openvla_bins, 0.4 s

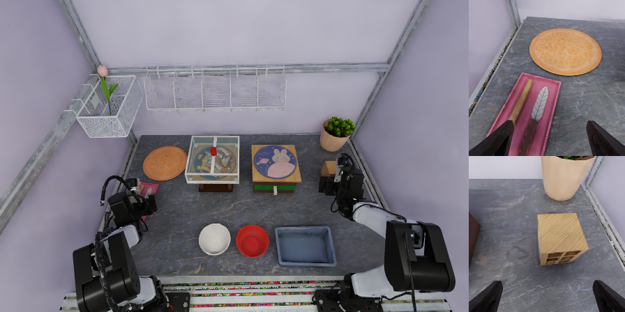R 400 95 928, 16 -26 95, 99 4 -15, 93. L -356 160 908, -9 -33 94, 99 -12 5, 76. Camera 887, -1 -64 -77

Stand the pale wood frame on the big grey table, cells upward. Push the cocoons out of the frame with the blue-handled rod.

136 103 129 85 120 129 255 95 146 115 101 139 144 206
